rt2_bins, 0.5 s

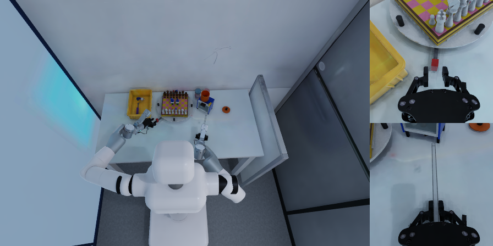R 441 -175 28, 78 -17 -60, -22 -98 0, 10. L 531 187 62, 64 -52 -57, -63 -78 0, 25. Camera -175 -29 1339, 47 -1 -88, 0 -100 1

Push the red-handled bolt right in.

0 128 128 128 128 128 128 255 138 119 114 128 128 128 160
